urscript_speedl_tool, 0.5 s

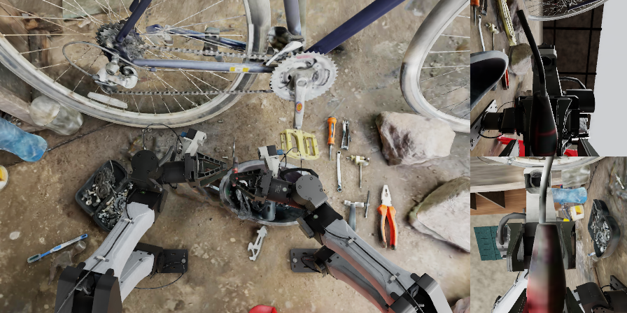R 2 669 156, -96 4 27, 3 100 -4, 26. L -27 664 182, 100 1 8, 0 -100 3, 48. Camera 910, 1 95 31, 100 -1 0

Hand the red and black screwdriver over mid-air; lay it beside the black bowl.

speedl(in_tool([0.053, 0.004, -0.111, -0.43, 0.24, -0.26]), a=5) # right
rq_move(254) # right
speedl(in_tool([0.027, 0.007, -0.104, -0.01, 0.58, -0.03]), a=5) # left
rq_move(119) # left
